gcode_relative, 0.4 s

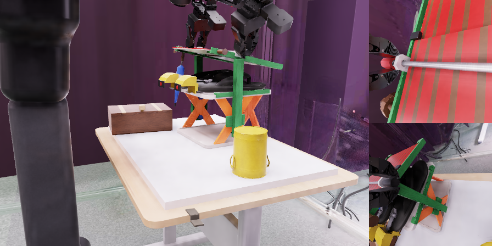R 549 -102 306, 32 59 -75, -90 -6 -43, 18. L 529 223 302, 4 51 -86, -99 -7 -9, 23. Camera 0 -954 336, 37 90 -24, 92 -38 0

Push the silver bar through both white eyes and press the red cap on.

T1 G91 G1 X-0.4 Y0.2 Z0.2 A0.0 B0.0 C0.0 S0.0
T2 G91 G1 X0.4 Y-6.2 Z-0.1 A0.1 B-0.1 C0.2 S0.0
